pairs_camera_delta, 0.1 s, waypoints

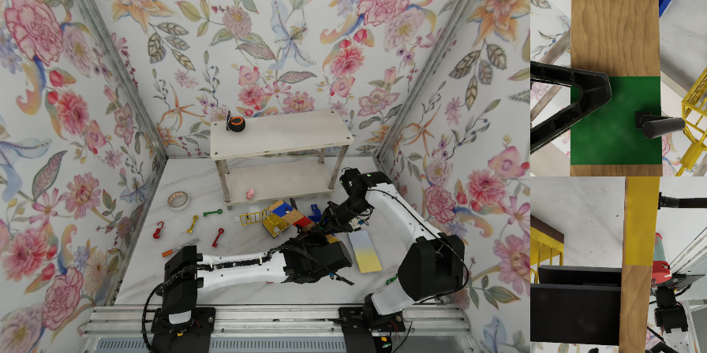R 188 180 754, -60 64 47, 16 67 -72, 23. L 142 169 716, 19 -32 93, -75 57 35, 46. Camera 878, -1 -64 -77

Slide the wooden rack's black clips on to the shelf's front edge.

R: position x=+12 y=-8 z=-7 rotation rx=-0.6 ry=+0.7 rz=-0.3 grip=+1 | L: position x=-4 y=+5 z=+5 rotation rx=-0.1 ry=-1.9 rz=+1.2 grip=-45
